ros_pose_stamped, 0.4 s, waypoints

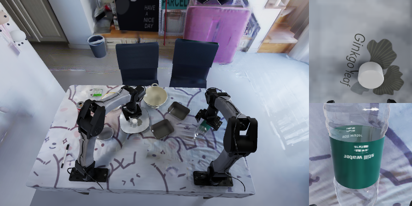R 281 -318 93, -7 -1 -100, -61 -79 5, 92. L 325 124 67, -6 4 -100, 46 -89 -7, 52. Camera -174 -30 963, 57 2 -82, 3 -100 0
right_pose: {position: {x: 0.2806, y: -0.3184, z: 0.0935}, orientation: {x: 0.946, y: -0.323, z: -0.030, w: 0.015}}
right_gripper: {position: 0.0920}
left_pose: {position: {x: 0.3254, y: 0.1240, z: 0.0673}, orientation: {x: -0.971, y: -0.237, z: 0.025, w: 0.028}}
left_gripper: {position: 0.0523}

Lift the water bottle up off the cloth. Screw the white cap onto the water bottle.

right_pose: {position: {x: 0.2917, y: -0.3198, z: 0.0365}, orientation: {x: 0.944, y: -0.330, z: -0.002, w: 0.004}}
left_pose: {position: {x: 0.3333, y: 0.1178, z: 0.0344}, orientation: {x: -0.972, y: -0.237, z: 0.006, w: 0.007}}
left_gripper: {position: 0.0521}
